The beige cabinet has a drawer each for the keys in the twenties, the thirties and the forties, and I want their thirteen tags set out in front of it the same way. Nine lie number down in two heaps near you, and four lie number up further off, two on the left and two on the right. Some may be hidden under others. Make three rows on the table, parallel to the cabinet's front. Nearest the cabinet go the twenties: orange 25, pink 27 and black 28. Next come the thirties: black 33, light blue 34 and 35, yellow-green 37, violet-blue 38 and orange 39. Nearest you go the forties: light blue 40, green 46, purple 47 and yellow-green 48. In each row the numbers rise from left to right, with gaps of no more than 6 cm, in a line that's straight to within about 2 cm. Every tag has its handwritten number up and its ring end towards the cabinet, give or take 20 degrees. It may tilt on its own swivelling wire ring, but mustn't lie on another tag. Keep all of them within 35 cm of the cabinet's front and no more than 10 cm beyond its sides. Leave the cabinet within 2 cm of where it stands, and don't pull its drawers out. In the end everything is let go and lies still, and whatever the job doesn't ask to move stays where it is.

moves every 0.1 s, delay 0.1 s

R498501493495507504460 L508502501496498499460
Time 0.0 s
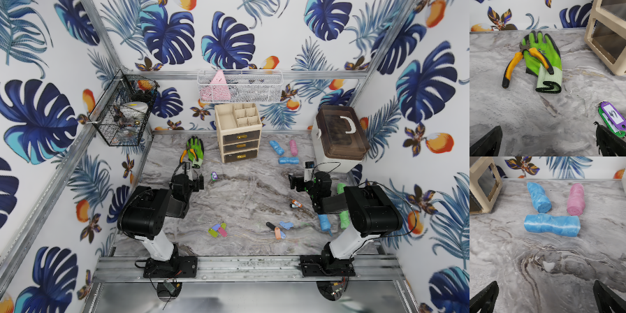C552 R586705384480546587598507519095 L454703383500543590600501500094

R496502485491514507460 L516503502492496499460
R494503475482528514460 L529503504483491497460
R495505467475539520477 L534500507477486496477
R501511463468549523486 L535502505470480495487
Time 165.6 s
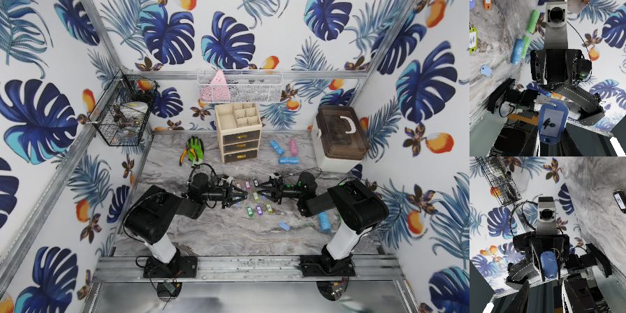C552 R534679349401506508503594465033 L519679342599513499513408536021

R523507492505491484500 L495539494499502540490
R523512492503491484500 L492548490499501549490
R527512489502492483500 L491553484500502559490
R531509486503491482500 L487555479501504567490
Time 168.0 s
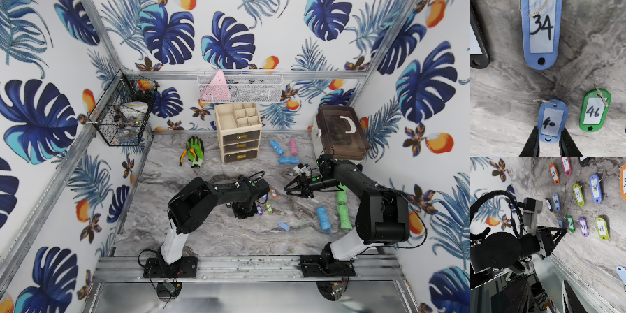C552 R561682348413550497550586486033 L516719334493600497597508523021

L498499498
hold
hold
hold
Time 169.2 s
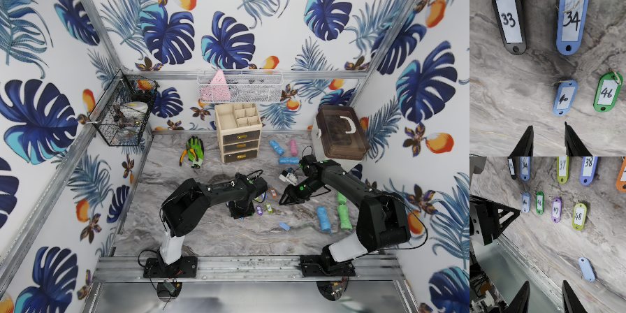C552 R557693335449584482576554538033 L509709333492600497597509524033

R516536478526463455500 L469490502
R518540480526466457500 L485496500500503500500
R517538491521477469500 L497496502501503499500
R516534501516488480500 L501495503502503498500
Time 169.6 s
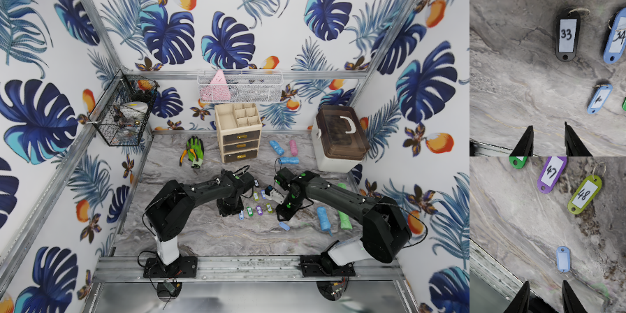C552 R557705323493599489564513576033 L501708333490599495596511525033

R512521510512497490500 L501494503502502498500
R508512510508499495500 L501494503502502498500
R504507507506500497500 L501494503
R504505503504500498500 L501496503
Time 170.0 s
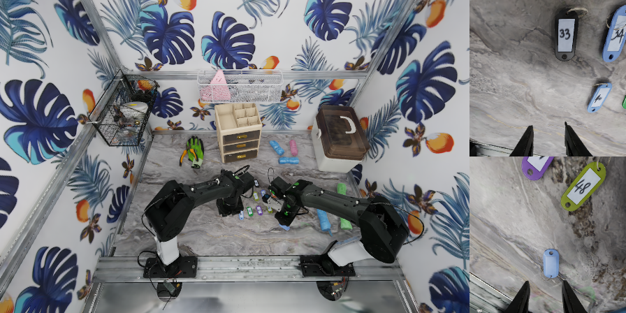C552 R560709326499600497563503578033 L501707333491600496597510523033

R504505501502500498500 L501498502
R505505499
R504504499
R502502500
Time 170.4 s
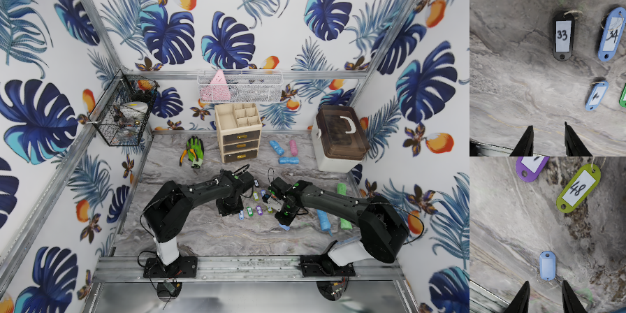C552 R561710326500600498563501578033 L501707333491600496597509523033

hold
hold
hold
hold
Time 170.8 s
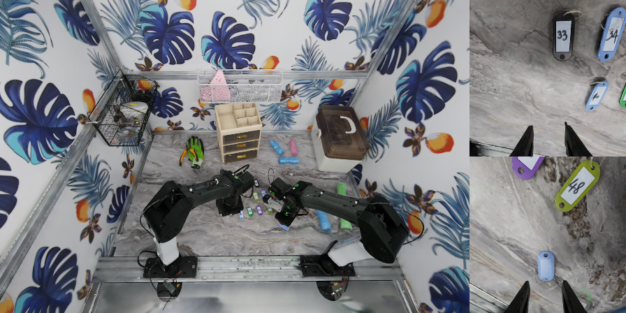C552 R561710326501600499563500578033 L501707333491600496597509523033

R500508499500500500508
R501516498500499500508
R501521498500499500505
R500521500
R498517503
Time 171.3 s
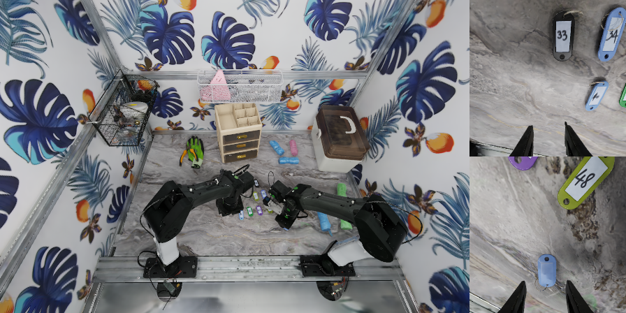C552 R562715325502600498563500578041 L501707333491600496597509523033

R497515504
R497512503
R498511503
R499509502
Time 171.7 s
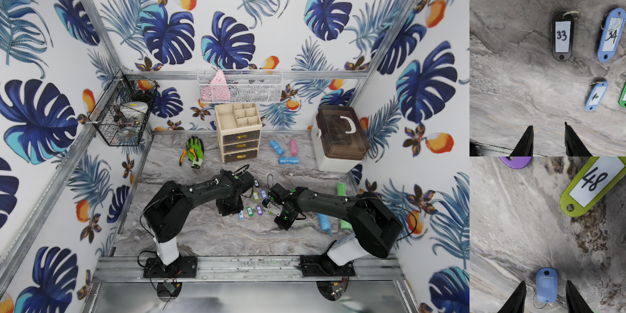C552 R561719325501600499563500578041 L501707334491600497597509523033

R499508501
R500505501
R500504500
R500502500
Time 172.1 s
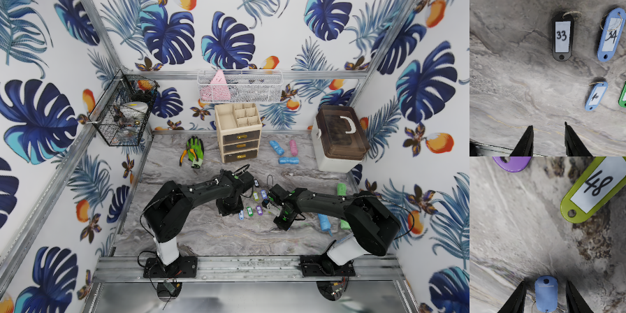C552 R561720326500600500563500578041 L501707334492600497597509523033

R501502499
R501502499
R501502499
R501502499
hold
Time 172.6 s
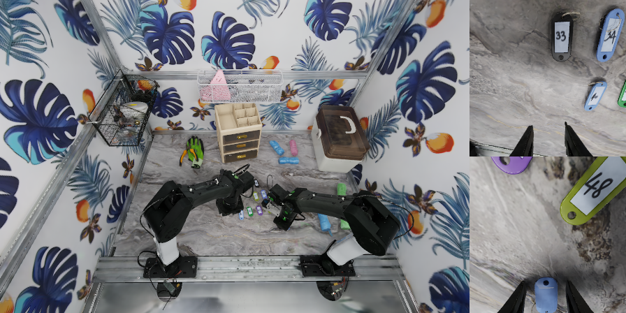C552 R561721326500600500563500578041 L501707334492600497597509523033

hold
hold
hold
R500501500500499500473 L500500500500500500524
R500501500500500500473 L499500500500500500524
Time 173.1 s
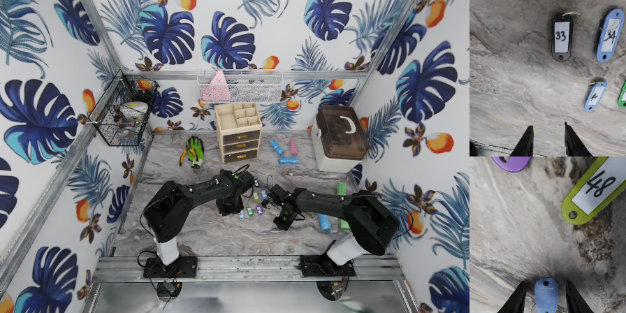C552 R561721326501600500562500578029 L501707334492600497597509523044

R501501500500500500485 L499500500500500500513
R500501499499500500494
R500487499499500500494
R500474499499500500494
R489459505508492506504 L503494504499499491500
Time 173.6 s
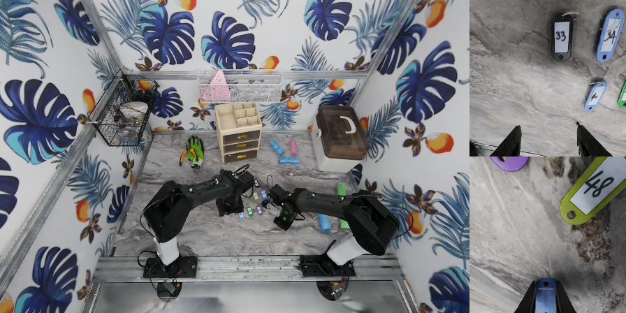C552 R562720325502600498562500579020 L501707334492600497597509523056

R476446514517484514500 L506488507498498483500
R468447518528473521500 L510479511497497466500
R466453520533467525500 L514474511495497454500
R465462520537462527500 L519471511494498444500
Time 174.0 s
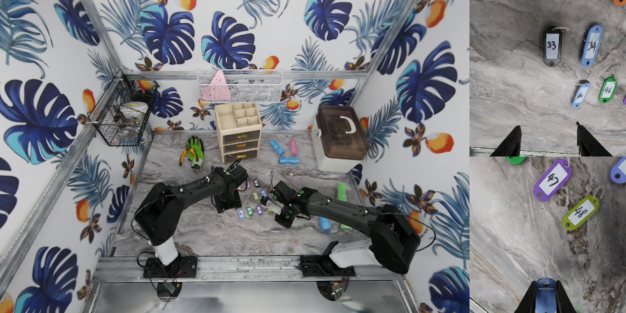C552 R555706329483597519545491589020 L500702338515599497595486529056

R462466520539460529500 L527469511495500438500
R457464523541458532500 L533467511496501433500
R453458526544456535500 L535463510497502430500
R450452526547455537500 L534457512500502433500
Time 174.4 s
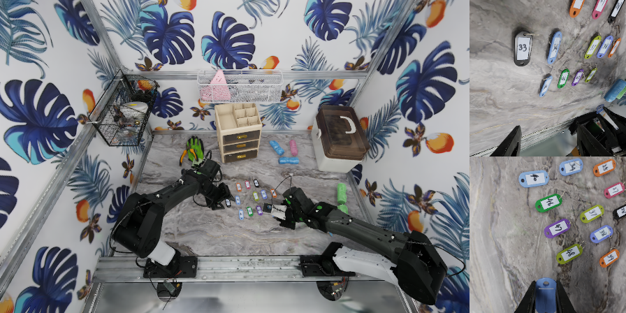C552 R549703332450580533515470594020 L503698342566575497569440541056

R448445524549453539500 L531452513502502437500
R447439522551452540500 L526451512504503446500
R448434519553451541500 L521454511504504454500
R449429515554453541500 L515458509504505462500
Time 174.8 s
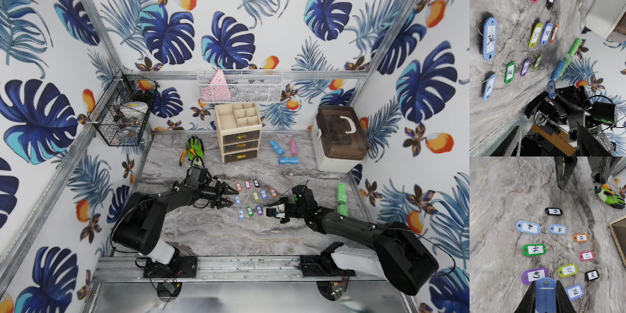C552 R536700339416547527494443582020 L510691347594535502531416545056

R453426512554454540500 L511460507504504466500
R461425510549462535500 L507464503505504472500
R470429508543470530500 L504467500505504477500
R485445499532480521500 L505472496506504483500
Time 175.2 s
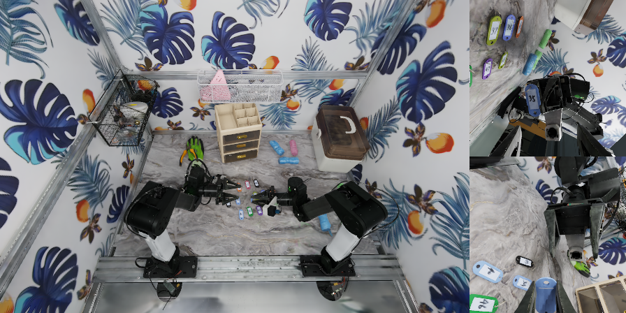C552 R523688344401511504493416554020 L513686351599513504510412546056

R494463495520488513500 L505477493506505488500
R499476495511493507500 L512482490507505493500
R499482498506496505500 L518490490505504496500
R500486500504498504500 L523495491503504497500
